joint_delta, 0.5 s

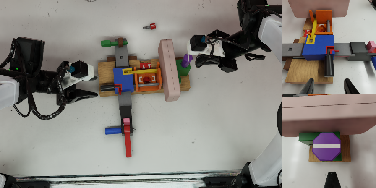R joints 0 109 77 -61 -38 -95, 336 -201 86, -4 61 -79, 100 6 0, 0. L joints -14 95 42 -10 56 59, 272 92 75, 5 -87 -49, -100 -6 0, 42. Camera 0 0 854, 31 -5 -95, -3 -100 4

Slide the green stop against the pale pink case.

R516507477540501519500 L457548500589476445499
